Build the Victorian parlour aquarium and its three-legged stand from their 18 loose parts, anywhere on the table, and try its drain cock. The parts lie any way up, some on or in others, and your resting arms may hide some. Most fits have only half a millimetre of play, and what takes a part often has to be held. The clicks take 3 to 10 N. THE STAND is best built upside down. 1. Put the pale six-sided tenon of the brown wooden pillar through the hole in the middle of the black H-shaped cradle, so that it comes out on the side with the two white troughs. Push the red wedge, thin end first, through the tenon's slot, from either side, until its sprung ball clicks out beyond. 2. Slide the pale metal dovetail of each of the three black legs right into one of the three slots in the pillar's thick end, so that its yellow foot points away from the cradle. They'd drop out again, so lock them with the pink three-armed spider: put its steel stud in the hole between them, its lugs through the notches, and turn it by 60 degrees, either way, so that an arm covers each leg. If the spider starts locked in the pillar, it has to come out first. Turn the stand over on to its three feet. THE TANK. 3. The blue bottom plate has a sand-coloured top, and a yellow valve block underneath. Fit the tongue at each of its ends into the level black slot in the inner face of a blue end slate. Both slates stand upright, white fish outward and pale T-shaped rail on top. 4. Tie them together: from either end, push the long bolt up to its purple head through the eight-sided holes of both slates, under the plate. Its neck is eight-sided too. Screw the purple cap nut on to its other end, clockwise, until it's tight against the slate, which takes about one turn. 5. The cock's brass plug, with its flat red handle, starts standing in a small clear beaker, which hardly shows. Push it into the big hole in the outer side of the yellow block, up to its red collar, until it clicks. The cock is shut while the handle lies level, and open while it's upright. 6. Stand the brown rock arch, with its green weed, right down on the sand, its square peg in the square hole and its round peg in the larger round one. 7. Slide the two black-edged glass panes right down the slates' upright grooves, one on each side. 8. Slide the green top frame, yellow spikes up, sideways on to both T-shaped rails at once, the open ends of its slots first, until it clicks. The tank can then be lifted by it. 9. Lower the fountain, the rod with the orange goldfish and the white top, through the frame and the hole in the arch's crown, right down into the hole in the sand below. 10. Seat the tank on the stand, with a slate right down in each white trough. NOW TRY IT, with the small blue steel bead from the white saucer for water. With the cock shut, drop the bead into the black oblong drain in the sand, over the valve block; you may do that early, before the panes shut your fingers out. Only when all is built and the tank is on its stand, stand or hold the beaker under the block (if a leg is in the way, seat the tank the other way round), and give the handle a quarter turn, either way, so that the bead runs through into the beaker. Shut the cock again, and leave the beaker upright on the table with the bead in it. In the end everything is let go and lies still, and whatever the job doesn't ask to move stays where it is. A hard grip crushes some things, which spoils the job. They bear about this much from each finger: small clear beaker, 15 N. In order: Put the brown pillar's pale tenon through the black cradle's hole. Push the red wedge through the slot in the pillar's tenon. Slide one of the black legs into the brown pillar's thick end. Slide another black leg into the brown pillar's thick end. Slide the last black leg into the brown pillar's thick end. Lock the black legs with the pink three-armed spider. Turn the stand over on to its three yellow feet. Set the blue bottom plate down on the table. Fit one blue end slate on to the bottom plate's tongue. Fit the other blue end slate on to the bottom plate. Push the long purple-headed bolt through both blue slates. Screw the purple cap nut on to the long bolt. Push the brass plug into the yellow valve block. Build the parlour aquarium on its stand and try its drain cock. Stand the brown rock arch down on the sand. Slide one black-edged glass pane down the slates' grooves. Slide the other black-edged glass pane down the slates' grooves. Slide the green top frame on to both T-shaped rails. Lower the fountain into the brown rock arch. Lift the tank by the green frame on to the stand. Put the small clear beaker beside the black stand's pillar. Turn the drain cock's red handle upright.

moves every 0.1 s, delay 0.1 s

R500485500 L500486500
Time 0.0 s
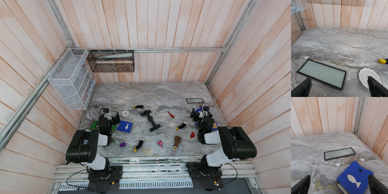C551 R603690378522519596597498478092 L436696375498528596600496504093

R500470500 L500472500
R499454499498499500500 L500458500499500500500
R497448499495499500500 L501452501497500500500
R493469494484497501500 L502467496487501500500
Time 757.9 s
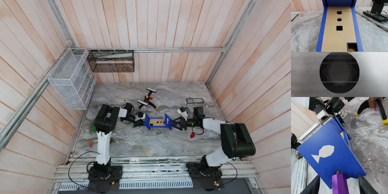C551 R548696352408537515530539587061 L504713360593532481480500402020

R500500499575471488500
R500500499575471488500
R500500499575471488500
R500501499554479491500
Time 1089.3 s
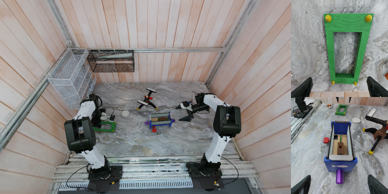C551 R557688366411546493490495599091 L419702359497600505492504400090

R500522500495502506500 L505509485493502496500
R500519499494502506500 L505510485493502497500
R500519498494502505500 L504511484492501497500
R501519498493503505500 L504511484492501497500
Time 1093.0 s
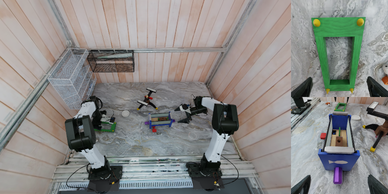C551 R557695366410544494490494599091 L419706356500600499491499400090

R501506497494501503500 L501513500
R501505498494502503500 L500513503501500500500
R501505498495502503500 L499511505
R501505498495502503500 L499512505
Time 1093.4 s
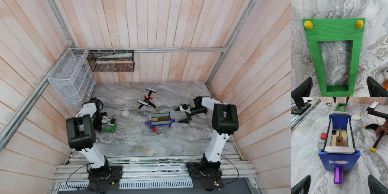C551 R557695366410544493490495599091 L420710355500600498491498400090

R501505498495501503500 L500509504
R500505498495501503500 L500508505502499501500
R501505498495502503500 L499508505
R501505498495502503500 L500510504
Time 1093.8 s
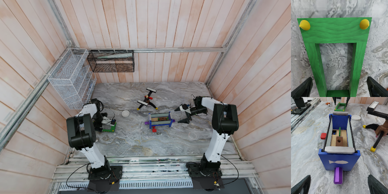C551 R557695366410544493490495599091 L420712355500600498491498400090

R501505498495502503500 L500511503
R501505498495501503500 L500508503
R500505498495501503500 L500505504
R501505498495502503500 L500502504
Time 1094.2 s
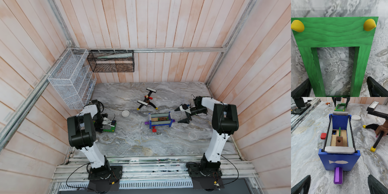C551 R557695366410544493490495599091 L420715355500600498491498400090

R501505498495502503500 L500501503
R501505498495502503500 L500501502
R501505498495501503500 L500501502
R500505498495501503500 L500501502
R500505498495502503500 L500501502
R501505498495502503500 L500501502
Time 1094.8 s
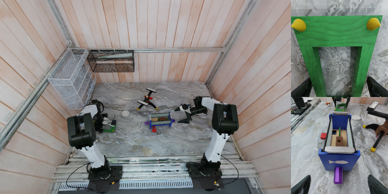C551 R557695366410544493490495599091 L419715356500600499491499400090

R501505498495501503500
R501505497495501503500
R501505498495502503500
R501505498494502503500
R501505498494502503500
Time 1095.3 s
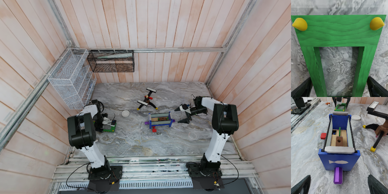C551 R557695366410544493490495599091 L419715356500600499492499400090

R500505497495501503500 L500500500501500500475
R501505497495501503500 L500500500501500500475
R501505497495502503500 L500500499500500500486
R501505498494502503500 L501500499500500500488
